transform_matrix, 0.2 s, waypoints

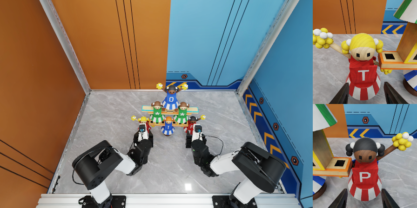R 337 -144 92, 97 0 -25, 0 -100 1, 53. L 341 128 94, 97 -2 -23, -2 -100 1, 53. Camera -122 63 883, 64 0 -77, 0 -100 0
right matrix: 0.252 -0.001 0.968 0.337 0.006 -1.000 -0.003 -0.144 0.968 0.007 -0.252 0.092; gripper: 0.053
left matrix: 0.235 -0.015 0.972 0.341 0.010 -1.000 -0.018 0.128 0.972 0.014 -0.235 0.094; gripper: 0.053

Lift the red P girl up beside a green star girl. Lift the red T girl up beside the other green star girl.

right gripper: 0.054
left matrix: 0.239 0.004 0.971 0.338 -0.003 -1.000 0.005 0.135 0.971 -0.004 -0.239 0.094; gripper: 0.055
